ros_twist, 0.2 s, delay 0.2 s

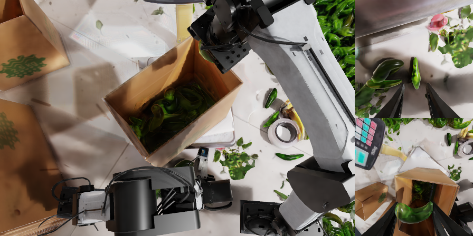R 348 -34 439, 30 13 -95, -67 -68 -30, 64. L 101 -35 48, 31 -10 -94, -17 -98 5, 44. Camera 52 -1 905, 28 6 -96, 7 -100 -4

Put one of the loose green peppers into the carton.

right_twist: {linear: {x: -0.049, y: 0.086, z: -0.088}, angular: {x: -0.01, y: 0.01, z: 0.02}}
right_gripper: {position: 0.061}
left_twist: {linear: {x: 0.011, y: -0.002, z: -0.040}, angular: {x: 0.02, y: 0.00, z: 0.03}}
left_gripper: {position: 0.043}
